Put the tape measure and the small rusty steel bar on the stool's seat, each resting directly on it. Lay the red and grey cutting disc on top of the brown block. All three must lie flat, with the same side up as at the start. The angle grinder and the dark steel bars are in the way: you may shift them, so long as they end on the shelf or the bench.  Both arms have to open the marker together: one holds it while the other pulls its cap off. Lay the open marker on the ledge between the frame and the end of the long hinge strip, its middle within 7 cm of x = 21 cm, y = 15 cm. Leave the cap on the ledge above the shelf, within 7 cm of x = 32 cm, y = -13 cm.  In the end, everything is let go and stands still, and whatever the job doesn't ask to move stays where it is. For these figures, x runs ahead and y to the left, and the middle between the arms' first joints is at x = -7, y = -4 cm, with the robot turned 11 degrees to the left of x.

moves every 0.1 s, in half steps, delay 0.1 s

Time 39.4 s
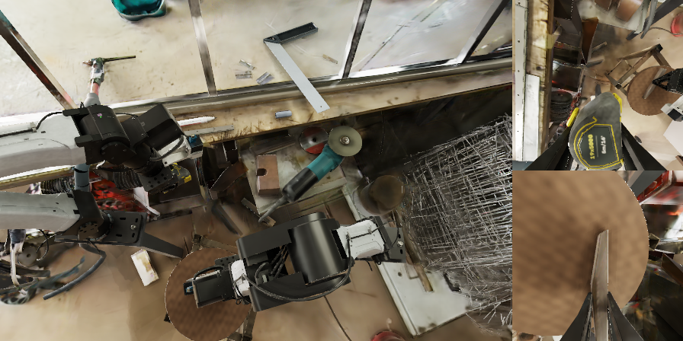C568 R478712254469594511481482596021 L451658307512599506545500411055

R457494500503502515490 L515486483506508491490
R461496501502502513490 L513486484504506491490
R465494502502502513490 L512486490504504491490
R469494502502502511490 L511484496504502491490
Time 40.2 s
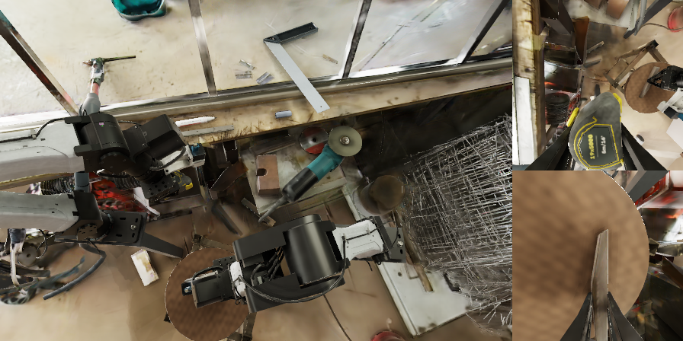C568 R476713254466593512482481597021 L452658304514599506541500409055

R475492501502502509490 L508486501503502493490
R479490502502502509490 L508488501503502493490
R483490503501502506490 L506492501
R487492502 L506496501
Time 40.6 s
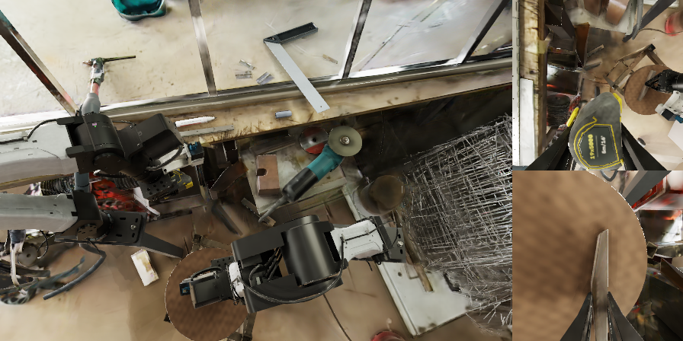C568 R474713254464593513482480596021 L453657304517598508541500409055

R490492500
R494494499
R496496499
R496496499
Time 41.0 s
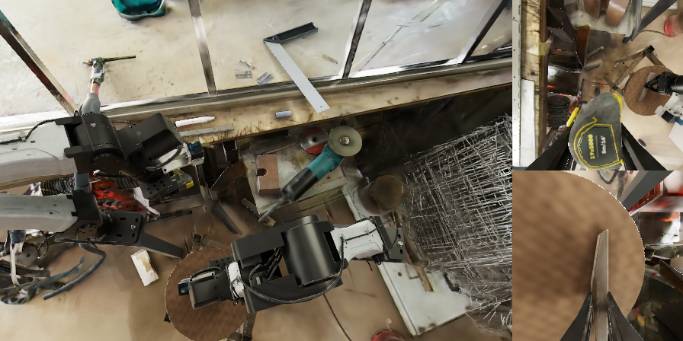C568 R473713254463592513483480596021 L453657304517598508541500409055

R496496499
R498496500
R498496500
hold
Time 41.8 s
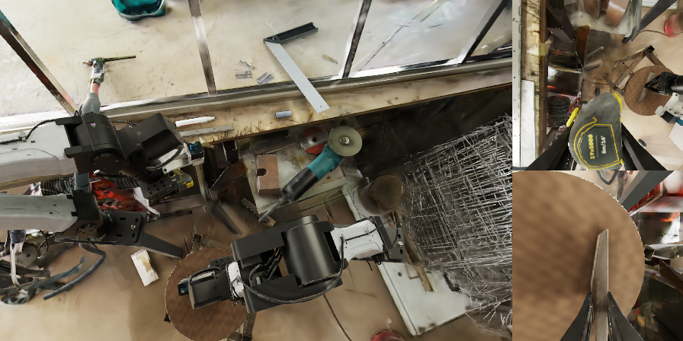C568 R473713254463592513483480596021 L453657304517598508541500409055

hold
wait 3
R498498498500500500540
R498498498500500500540
R500498500500500500540
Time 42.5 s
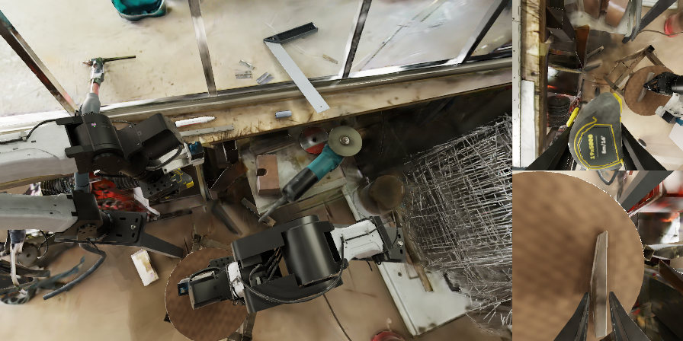C568 R472712254461591513484480597058 L453657304517598508541500409055

R510506502501500496533
R518514503501498492527
R520514504501498492512
R520514504501498492500
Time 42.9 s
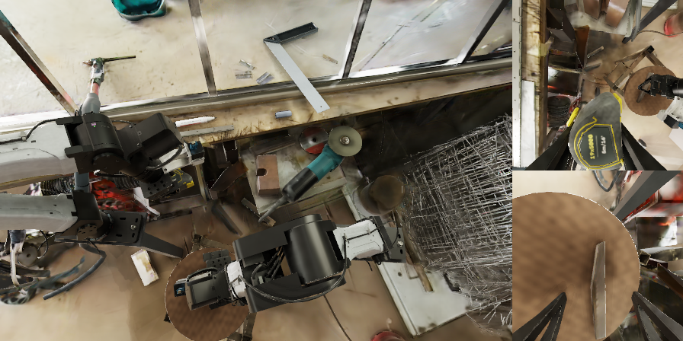C568 R471711254460591512484480597090 L453657304517598508541500409055

R520514504501498492500
R518514503501498492500
R525490507499504494500
R533464510497512493500
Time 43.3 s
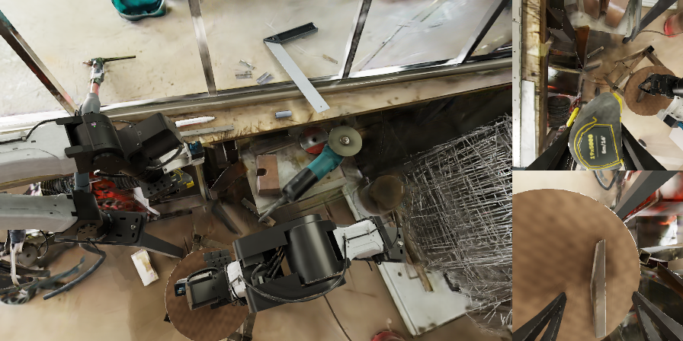C568 R472711254461591513484480597090 L453657304517598508541500409055

R540438516495520495500
R531414518492528500500
R531410520491532502500
R549426534490538498500
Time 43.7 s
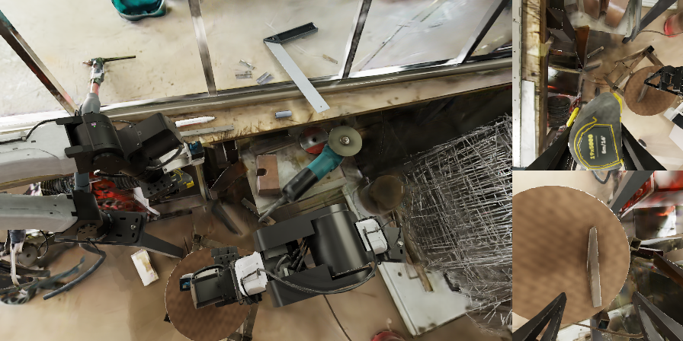C568 R477700256463592513492483598090 L453657304517598508541500409055

R565442545491544496500
R559462544491538496500
R559464542490540498500
R557462543490544500500
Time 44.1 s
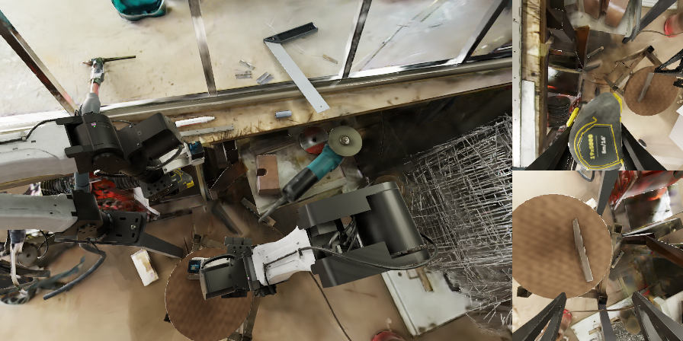C568 R486692262467593516510487599090 L453657304517598508541500409055

R546466535489536502500
R548462539489540504500
R553464543489544502500
R547474533492536500500
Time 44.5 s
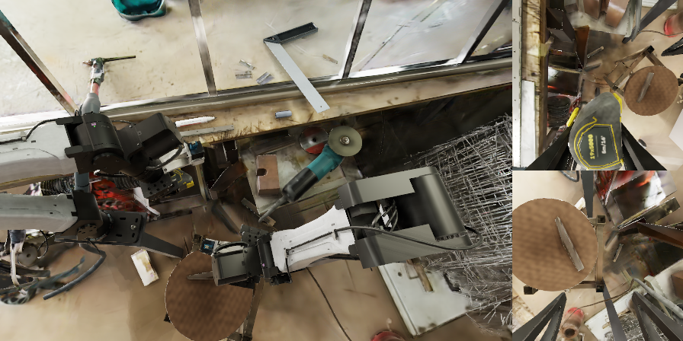C568 R494686268469593518529491595090 L453657304517598508541500409055

R546472537491540502500
R553474543494544501500
R563470557494552501500
R562468560496554501500
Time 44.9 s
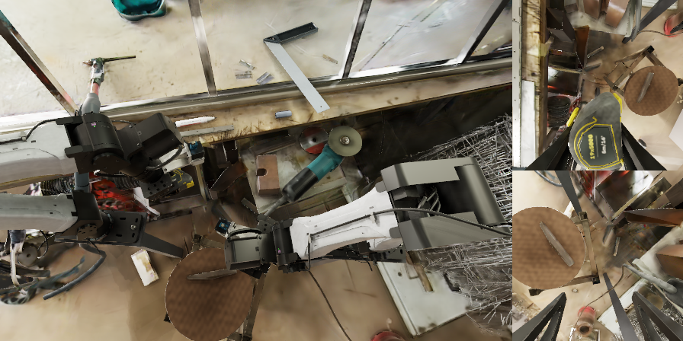C568 R501681274471594520548496587090 L453657304517598508541500409055

R560474562498556502500
R562480562500556500500
R561482564502556498500 L505508483500506500490
R559482566504556499500 L511514465500514500490
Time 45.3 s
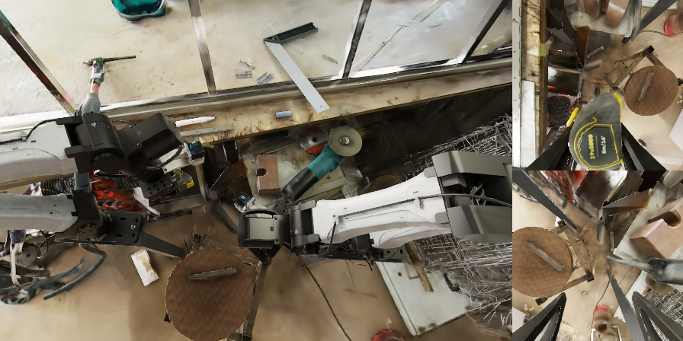C568 R509677283476593526570499571090 L453657304518598508540500408055

R554484561506552499500 L517524442500522500490
R552486557507548497500 L515536430500524502490
R544490545505540497500 L506540436499520504490
R542492545505540497500 L506542438499518504490
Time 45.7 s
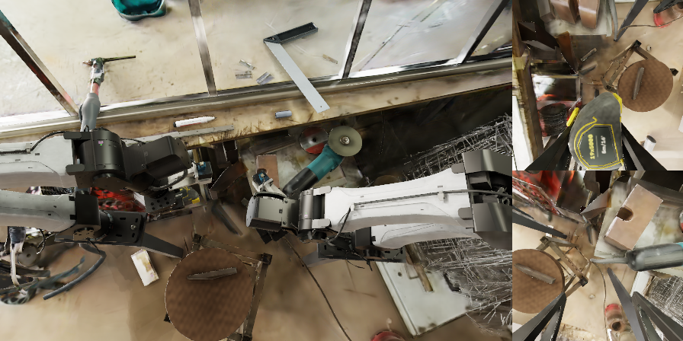C568 R516675292483593532586498552090 L458659292520598504522499403055

R541492544506540499500 L510542437500518502490
R537490544506538499500 L509542441502518502490
R537492544506538499500 L509544439502520500490
R539494544506538499500 L511544439502520500490
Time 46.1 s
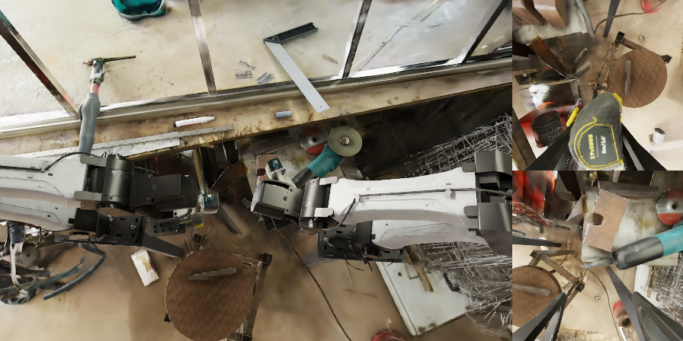C568 R521674297489593535594497535090 L461663281520598501507499400055

R533494541506536499500 L511542443502518500490
R533494539508536500500 L513544439500518498490
R533496539508538500500 L513548439500520498490
R533496539508538500500 L511548441502520498490
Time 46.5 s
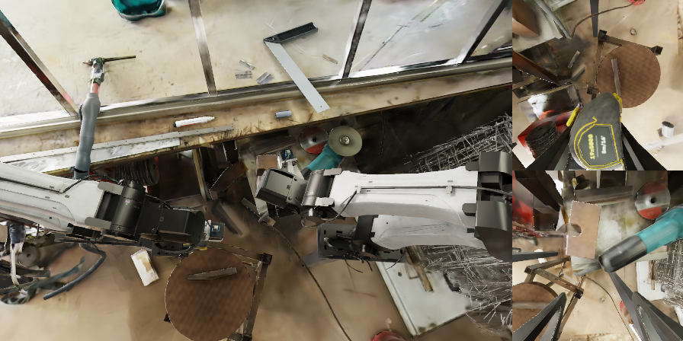C568 R525674302496592538598497518090 L464669270520598497491499400055

R533500539506538499500 L511550439502520498490
R534502537507538497500 L511550439501520496490
R534504535507536497500 L511550441501520494490
R532506537507538497500 L511552441499520494490
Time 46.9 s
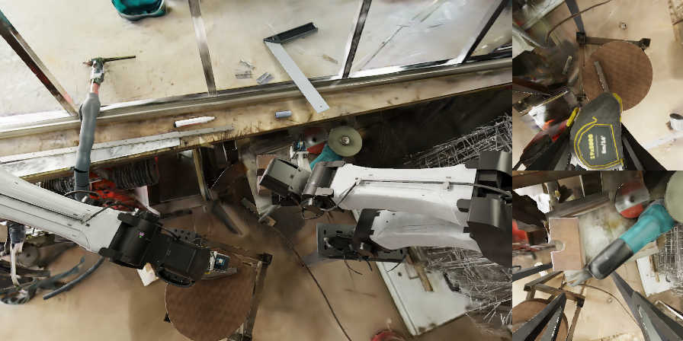C568 R530674307503592539600497499090 L466676258520598494476499403055

R529506538509538498500 L511556439500520492490
R528506538509538498500 L509556441499518494490
R523504539510538500500 L509556441500520492490
R523504541510540500500 L511554439498520491490
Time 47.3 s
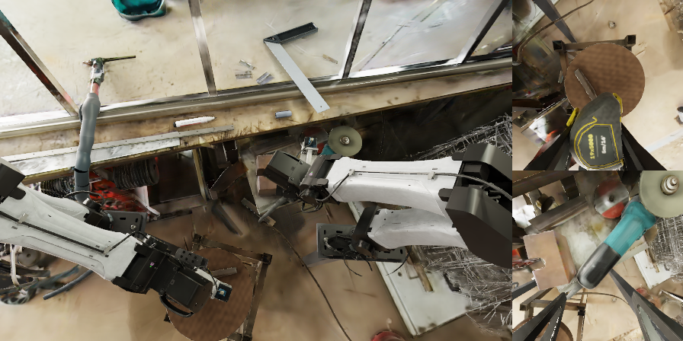C568 R535677311512592538598494481090 L467684247520598491462499407055

R521504541510538502500 L515548440498518489490
R520504543512540502500 L520552439496518489490
R520504546512540500500 L526552436496520487490
R516502544512536500500 L524548446496516487490
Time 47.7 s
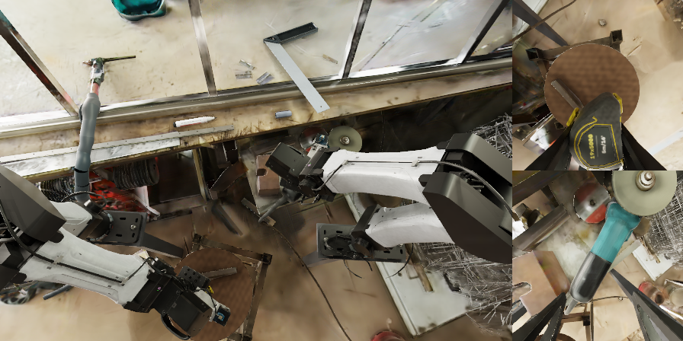C568 R540679314520591536593494463090 L468693237520597488452499412055

R518504544512538500500 L519552463496512489490
R520504543512540500500 L516552481498506491490
R521504541511538498500 L512550490499504494490
R519502538511534498500 L509544496499502494490
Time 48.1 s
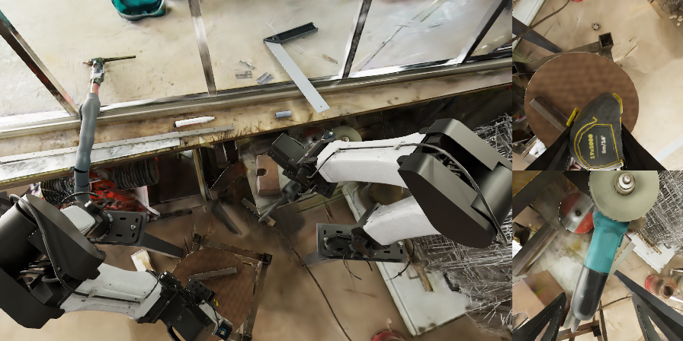C568 R543681319527590533584495446090 L469702232521597486447499415055

R516502536511530498500 L509536496497502493490
R516500532511526498500 L508530500499500494490
R515500527509522498500 L504526501
R514498525509520498500 L501524504
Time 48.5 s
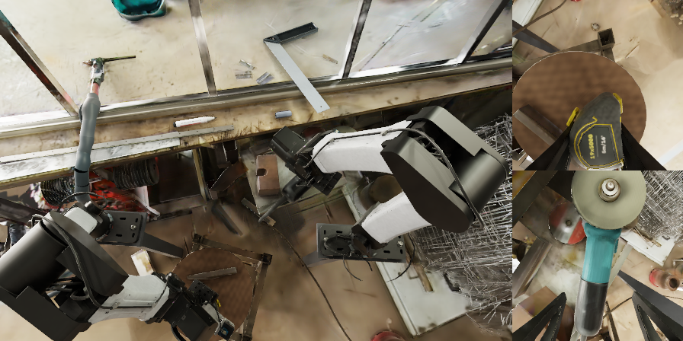C568 R545683322531590531576496436090 L470707231523596485447499415055

R510498522507516497500 L501518504
R510498522507516497500 L499518506
R512500523507516495500 L499520508
R514500525507518495500 L499522508
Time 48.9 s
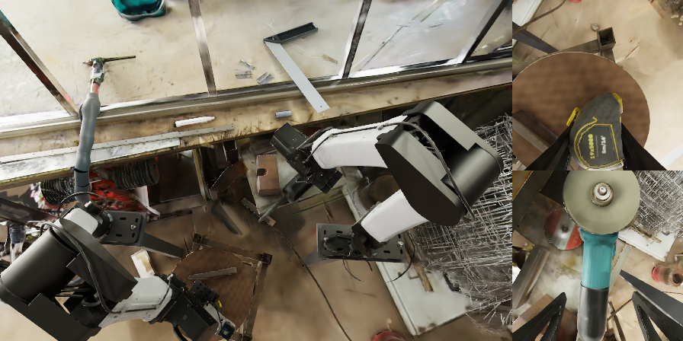C568 R546683323533590529572496430090 L471709231524596484447499415055

R510498520507514495500 L496520509
R509496518507510495500 L496512509
R506494513507506495500 L496506509
R506494513505504495500 L496506509
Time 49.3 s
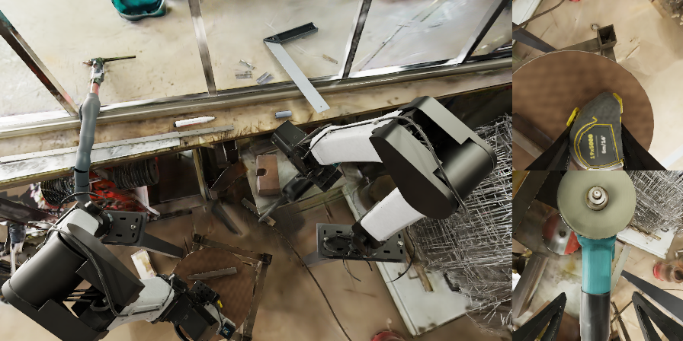C568 R547684324534589529569497427090 L471711230524596484447499415055

R506496513505504495500 L496506511
R506496513505502497500 L494506511
R506496509 L494506511
R505496507 L492508511
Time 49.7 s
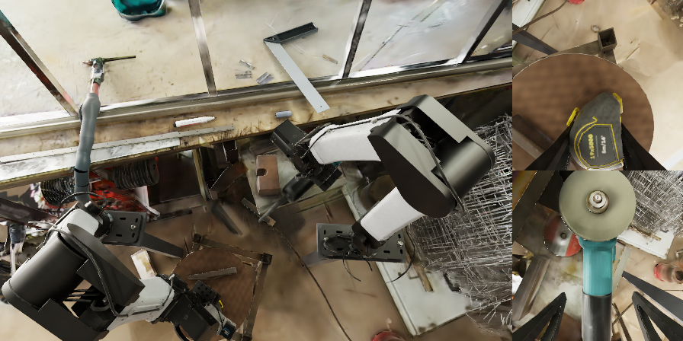C568 R547684325536589529568497426090 L472711230525595484447500415055

R501498504 L490508510
L490506510
L493502507
hold
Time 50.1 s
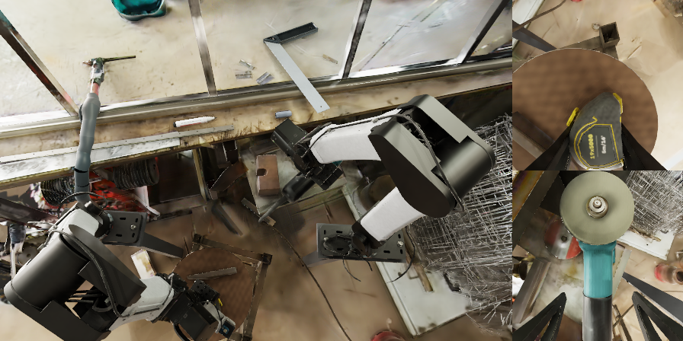C568 R547683326536588530567498426090 L470712232524596485447500415055

hold
hold
R500508500 L500498498498500500538
R502516500 L500498498498500500538
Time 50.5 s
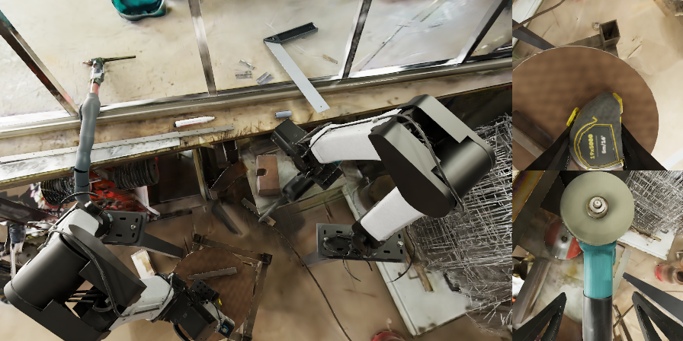C568 R547683326536588530567498426090 L470712232524596485447500415060

R506534503 L500484500498500500532
R508548501 L498470502
R512558500 L498442502
R512558500 L500424500
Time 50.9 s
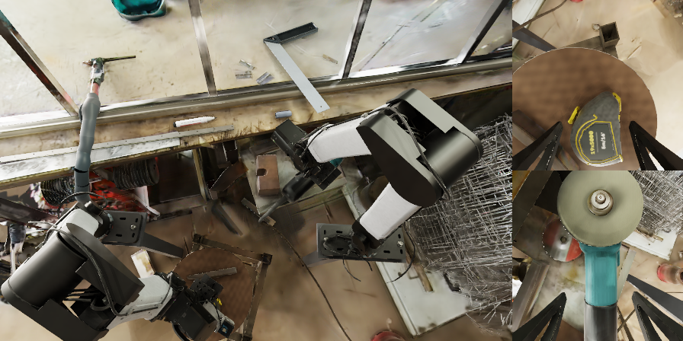C568 R548689327537588530567497426090 L471709231525596485447500415091

R507544503 L498434502
R505536505 L488450508503500507500
R505530505 L481466515506500509500
R508528500 L483466513506500509500
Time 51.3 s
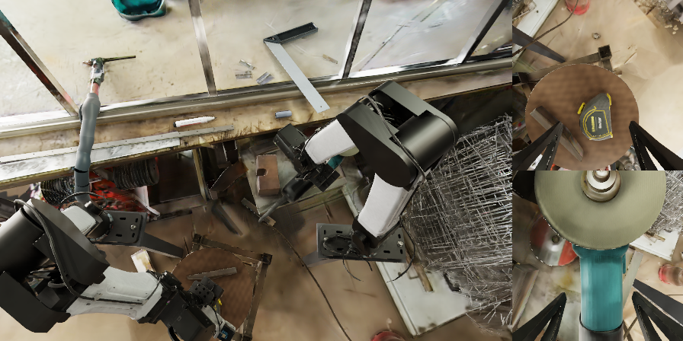C568 R549695329536588531567499426090 L472700231526595483447500415091

R509526496 L490462508503500505500
R509522494 L495466505
R508518491 L498476502
R508516489 L498478502
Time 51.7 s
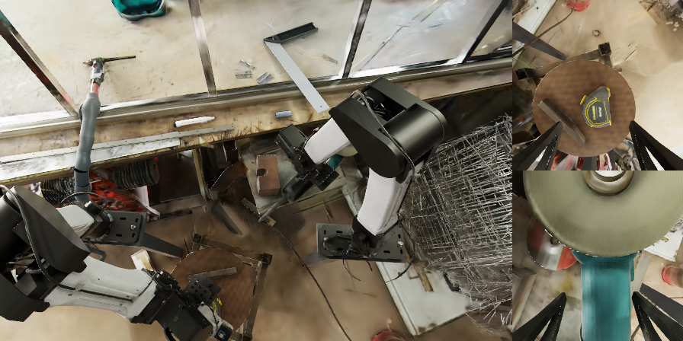C568 R550697330536588531567499426090 L471695232525595484447500415091

R508516487496496497500 L500476500
R511518486494496497500 L502470498
R513520486494498497500 L505466495
R512518488494498497500 L505470495
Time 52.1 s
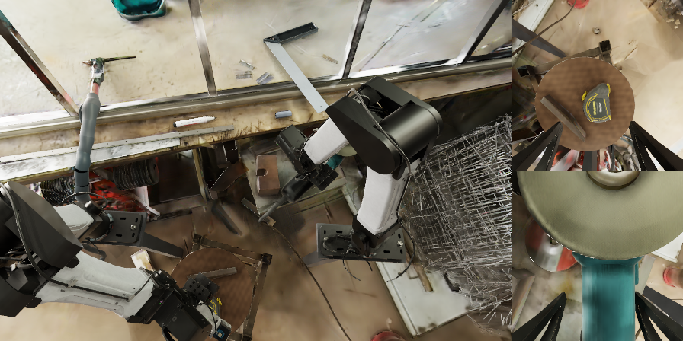C568 R550699331536588532567499426090 L470694232524596485447500415091

R510514488 L507476495
R507508487 L505482495
R507506485 L507484495
R507506485 L507484493
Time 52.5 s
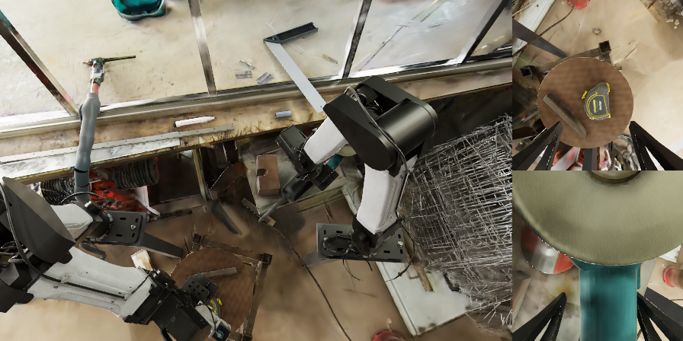C568 R550700331536588531567499426090 L469693232524596485447500415091

R507506487 L507484493
R504504491 L507486493
R501504494 L505490497
R501502496
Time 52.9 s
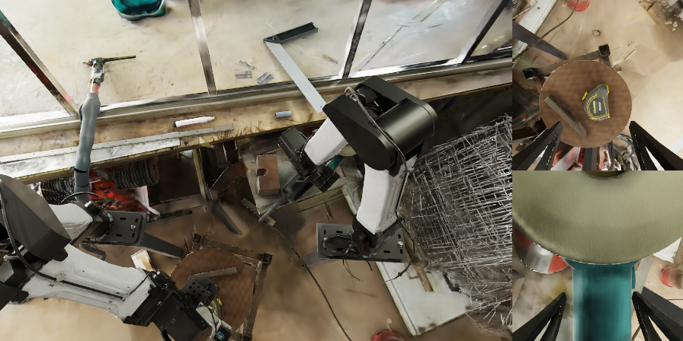C568 R551700329536588530568497427090 L471691231525596485447500415091

hold
hold
hold
hold
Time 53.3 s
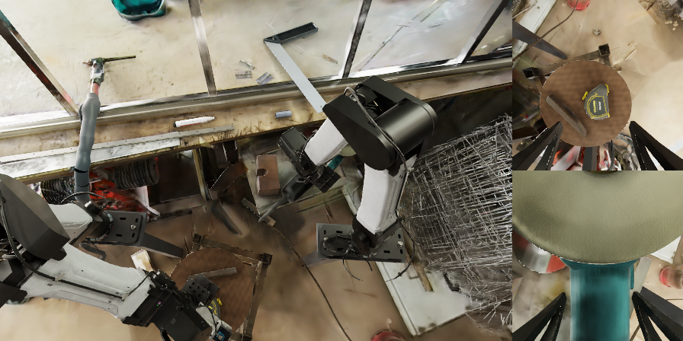C568 R551700329537588530568497427090 L470691232524596485447500415091

R498500500500500502460
R498500500500500502460
R498500500500500502460
R500500498500500500460
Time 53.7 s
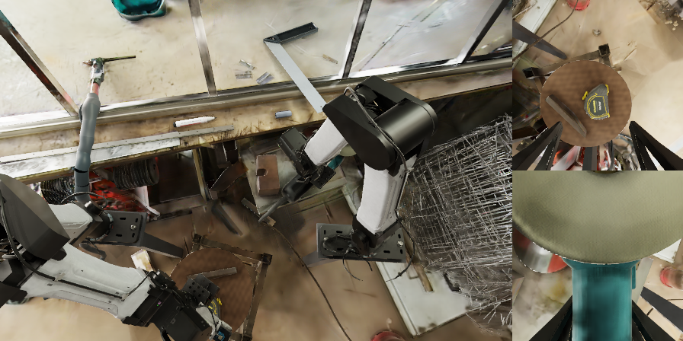C568 R551700329536588531568497427058 L470691232524596485447500415091

R500500498500500500460
R500500498500500500460
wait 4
R501484494
R500466492
R493460480500486500490
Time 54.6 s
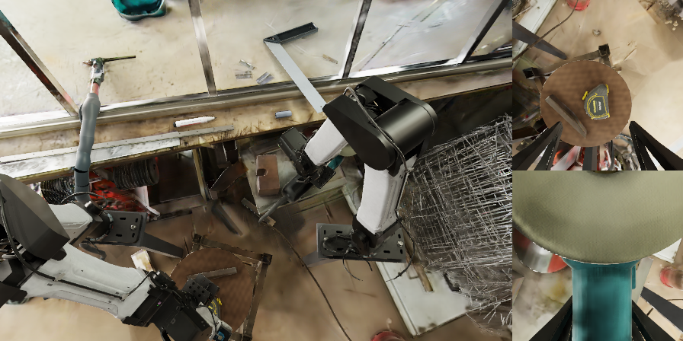C568 R551700329536588530568497427058 L470691232524596485447500415091

R484454475500476498490
R473456481507462497490
R465458493513456498490
R460458509518452499490
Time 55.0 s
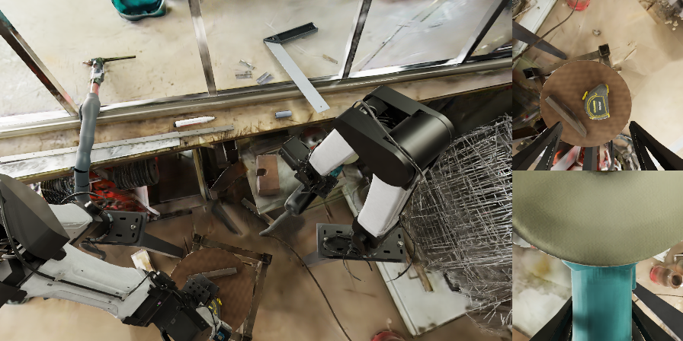C568 R550699318530592527578492438058 L470691232524596485447500415091

R454460516522452500490
R453462522524450502490
R453464524524450502490
R452466528524450504490
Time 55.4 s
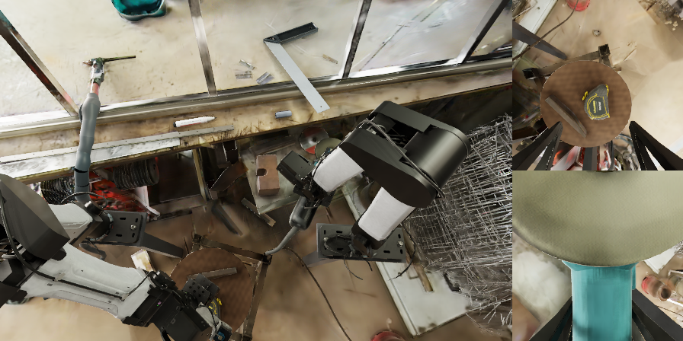C568 R547698312522592531591492460058 L471691232525596485447500415091

R450466529524450504490
R454466538526464505490
R451466542525464507490
R449466543527466509490
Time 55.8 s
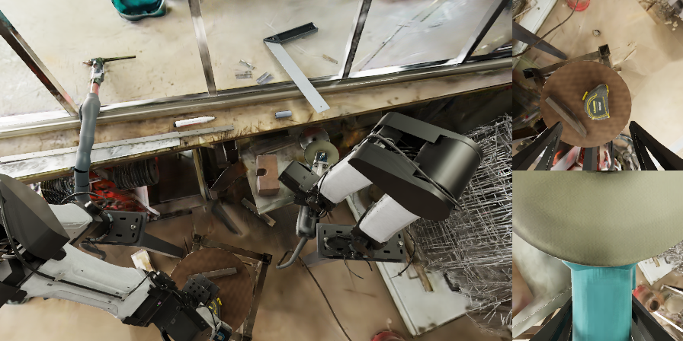C568 R545698309516593534598491480058 L471691232525596485447500415091

R449466543526468511490
R447464543526468511490
R445464543526468513490
R443464544526468513490
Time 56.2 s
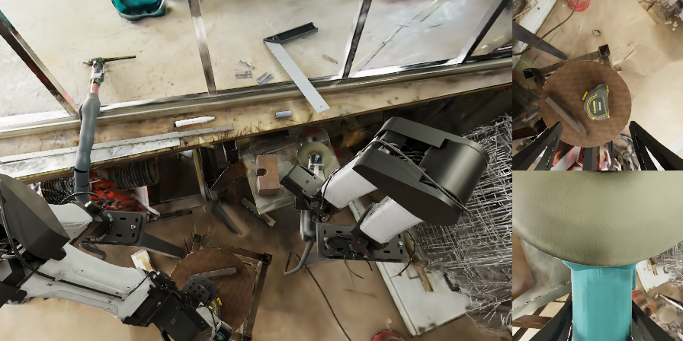C568 R544698308510593535600491495058 L471691232525596485447500415091

R442464546526472513490
R442464548526474515490
R444464550526482515490
R448464551525488517490
